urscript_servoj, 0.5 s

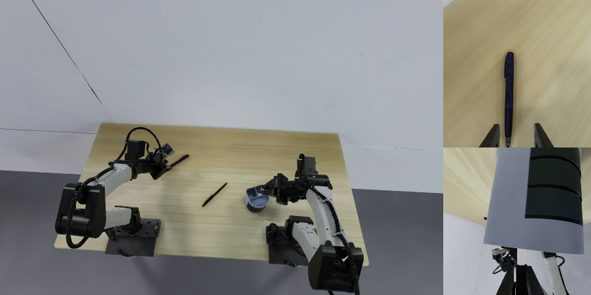R joints -2 51 32 -61 -51 96, 140 -182 131, 12 78 -62, -99 9 -9, 13. L joints -3 72 26 -13 29 38, 260 215 53, 43 -51 -75, -76 -65 1, 34. Camera -175 -37 979, 50 2 -86, 5 -100 1
servoj([-0.0264, 0.8967, 0.5608, -1.0627, -0.8950, 1.6771]) # right
rq_move(221) # right
servoj([-0.0492, 1.2516, 0.4545, -0.2336, 0.5064, 0.6703]) # left
rq_move(162) # left

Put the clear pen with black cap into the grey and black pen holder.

servoj([-0.0266, 0.8981, 0.5504, -1.0358, -0.8892, 1.6749]) # right
rq_move(179) # right
rq_move(164) # left
